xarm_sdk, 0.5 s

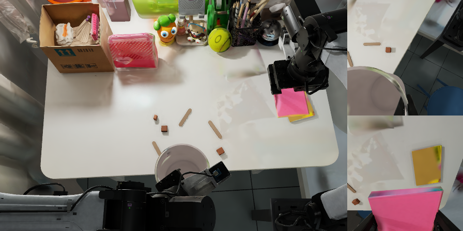R 287 -235 137, -2 -1 -100, 9 -100 1, 70. L 55 -23 151, 33 -47 -82, -84 -54 -3, 4. Camera -2 -1 851, 30 5 -95, 1 -100 -5
right.set_servo_cartesian([286.7, -234.9, 136.9, 179.5, 1.4, 5.4])
right.set_gripper_position(629)
left.set_servo_cartesian([54.5, -23.0, 150.6, -178.2, -35.0, -58.5])
left.set_gripper_position(38)

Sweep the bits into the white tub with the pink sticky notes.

right.set_servo_cartesian([285.9, -230.6, 150.6, 179.7, 0.7, 3.3])
right.set_gripper_position(494)
left.set_servo_cartesian([18.2, -90.6, 154.9, -177.5, -37.1, -62.1])
left.set_gripper_position(0)
